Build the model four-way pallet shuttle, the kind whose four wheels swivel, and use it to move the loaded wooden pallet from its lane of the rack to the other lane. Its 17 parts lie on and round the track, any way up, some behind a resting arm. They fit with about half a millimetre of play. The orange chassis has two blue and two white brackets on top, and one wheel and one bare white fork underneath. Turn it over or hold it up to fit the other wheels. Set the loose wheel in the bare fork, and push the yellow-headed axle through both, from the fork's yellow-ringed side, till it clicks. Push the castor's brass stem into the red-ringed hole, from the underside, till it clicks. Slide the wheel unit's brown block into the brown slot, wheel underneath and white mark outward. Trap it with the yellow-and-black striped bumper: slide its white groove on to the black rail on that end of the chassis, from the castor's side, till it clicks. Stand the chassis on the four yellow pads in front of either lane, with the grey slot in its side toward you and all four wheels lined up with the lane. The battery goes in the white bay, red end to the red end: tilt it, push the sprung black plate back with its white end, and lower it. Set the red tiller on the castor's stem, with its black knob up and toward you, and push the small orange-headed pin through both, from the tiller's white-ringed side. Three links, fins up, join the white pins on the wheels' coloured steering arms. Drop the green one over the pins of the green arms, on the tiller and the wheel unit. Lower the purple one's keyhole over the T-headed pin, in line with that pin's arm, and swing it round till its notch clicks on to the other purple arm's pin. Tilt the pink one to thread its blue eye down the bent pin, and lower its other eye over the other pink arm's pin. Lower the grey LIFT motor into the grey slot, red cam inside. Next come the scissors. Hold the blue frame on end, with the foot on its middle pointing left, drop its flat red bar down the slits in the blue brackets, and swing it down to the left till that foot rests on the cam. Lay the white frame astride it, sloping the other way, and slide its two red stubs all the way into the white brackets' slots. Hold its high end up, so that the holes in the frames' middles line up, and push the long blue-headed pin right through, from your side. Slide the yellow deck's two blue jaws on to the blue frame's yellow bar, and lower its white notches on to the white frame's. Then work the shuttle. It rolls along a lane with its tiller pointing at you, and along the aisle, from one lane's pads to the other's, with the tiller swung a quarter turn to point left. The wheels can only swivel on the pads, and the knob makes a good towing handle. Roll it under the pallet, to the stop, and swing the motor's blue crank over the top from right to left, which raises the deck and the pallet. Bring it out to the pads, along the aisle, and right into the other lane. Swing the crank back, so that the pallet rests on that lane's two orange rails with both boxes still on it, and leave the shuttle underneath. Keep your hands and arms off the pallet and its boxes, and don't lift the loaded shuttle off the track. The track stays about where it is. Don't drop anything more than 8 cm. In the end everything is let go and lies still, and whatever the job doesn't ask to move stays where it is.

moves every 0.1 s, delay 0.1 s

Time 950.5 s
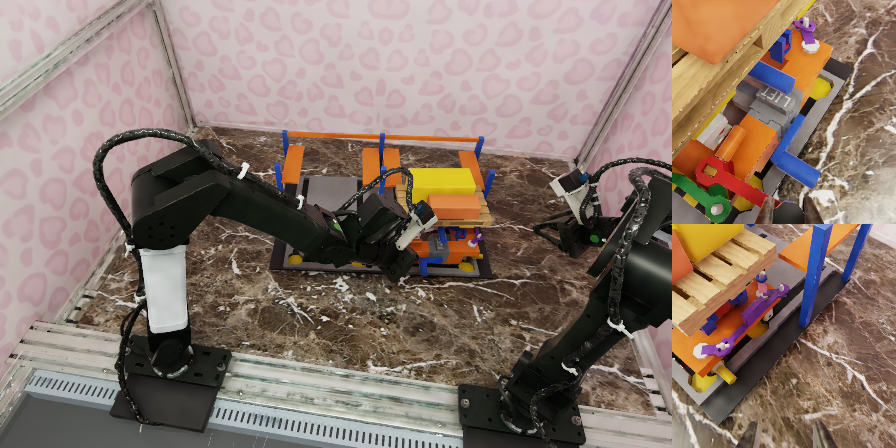C547 R604653390450559564579500561030 L542663380567564537550498414016

L495501515503499503500
L494501516502499503500
L494502517502499503500
L494501517502499503500
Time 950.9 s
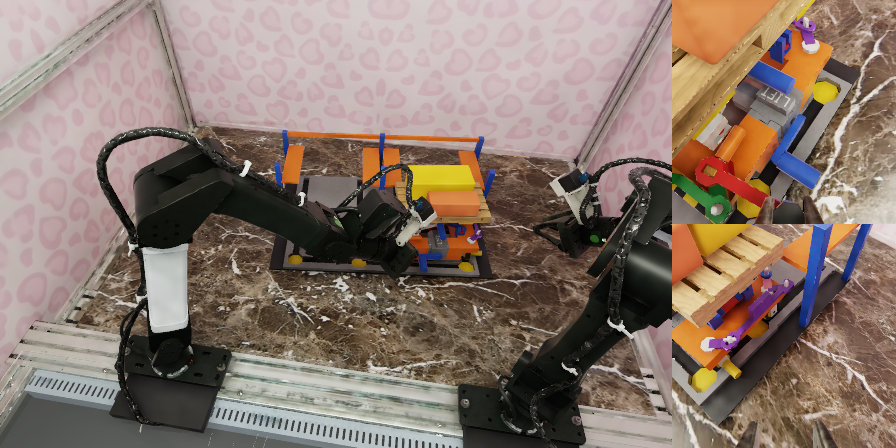C547 R604653390450559564579500561030 L542663382567564537550498413016

L494502518503498503500
L494502521503497503500
L494502522503497503500
L493502525503496503500
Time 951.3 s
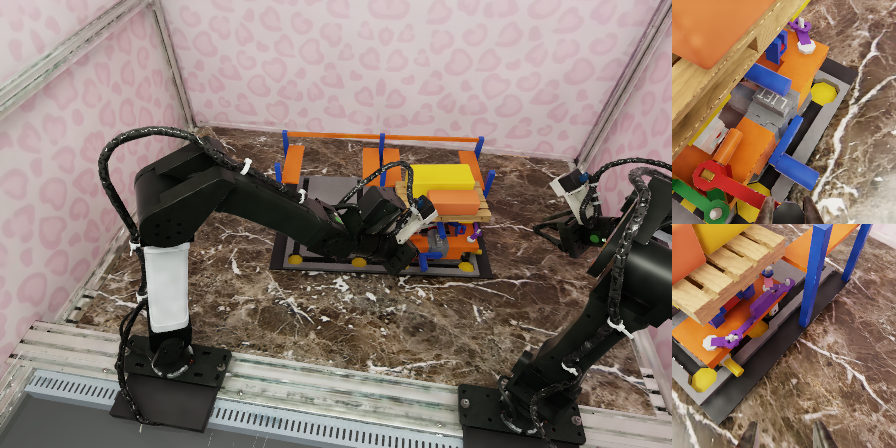C547 R604653390450559564579500561030 L543663382568564535548497412016

L493502525503496502500
L493502521503497502500
L495502516503498503500
L496501515503499503500
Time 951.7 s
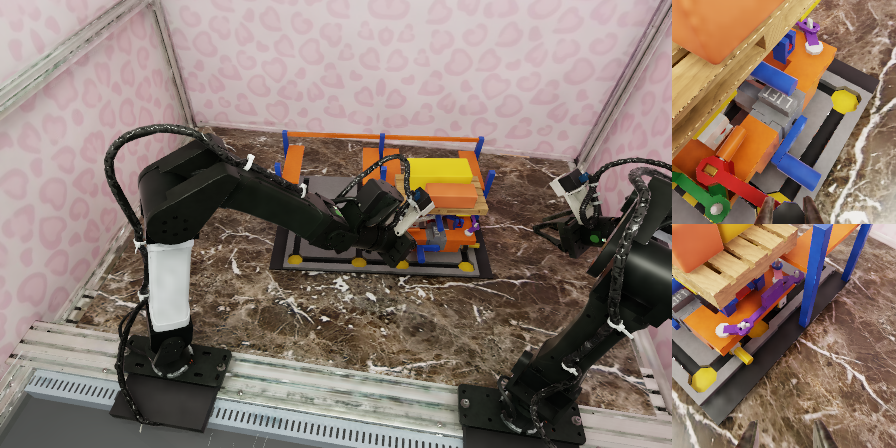C547 R604653390450559564579500561030 L542663388567564538551498414016

L495501515503499503500
L494501516502499503500
L493501518502499503500
L494501517502499503500
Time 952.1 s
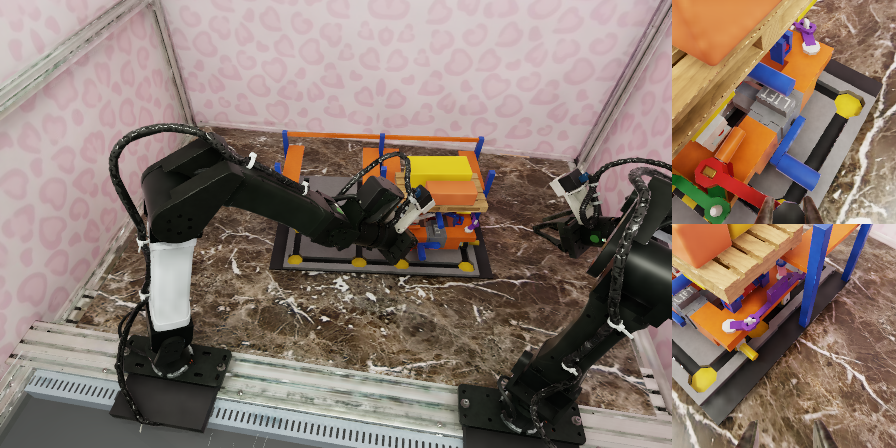C547 R604653390450559564579500561030 L543663390567564537550497414016

L494501516503499503500
L494501515503499503500
L494501514503499503500
L494501516502499503500
